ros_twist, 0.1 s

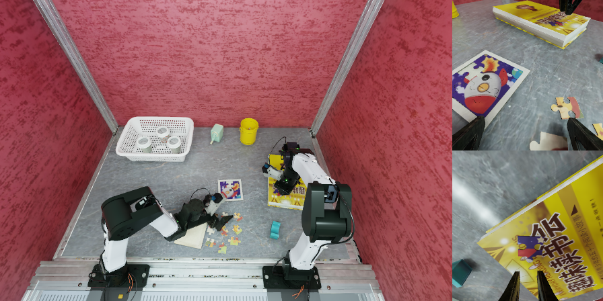R 309 -313 71, 0 0 -100, 77 -64 0, 18. L 249 -65 19, 48 -77 -41, -83 -55 5, 93. Camera -118 -66 866, 63 0 -78, 1 -100 1

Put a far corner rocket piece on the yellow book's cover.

right_twist: {linear: {x: 0.044, y: 0.125, z: -0.003}, angular: {x: 0.01, y: 0.02, z: 0.39}}
right_gripper: {position: 0.017}
left_twist: {linear: {x: 0.000, y: 0.000, z: 0.000}, angular: {x: 0.00, y: 0.00, z: 0.00}}
left_gripper: {position: 0.093}
